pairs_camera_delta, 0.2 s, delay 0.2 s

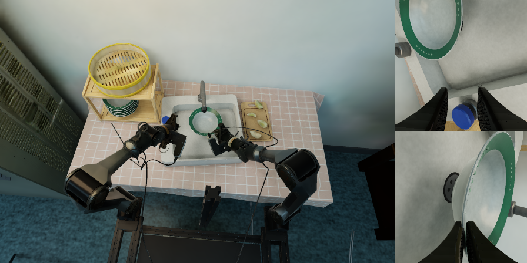R 86 5 1050, -46 -34 82, -32 -80 -51, 3. L -91 -7 972, 31 -12 94, -37 90 23, 26. Camera 1024, 1 -46 -89

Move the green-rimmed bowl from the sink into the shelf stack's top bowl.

R: position x=+4 y=+24 z=-63 rotation rx=-4.3 ry=-6.6 rz=+6.9 grip=-3 | L: position x=+51 y=+68 z=-31 rotation rx=+15.1 ry=+17.7 rz=+10.9 grip=+1
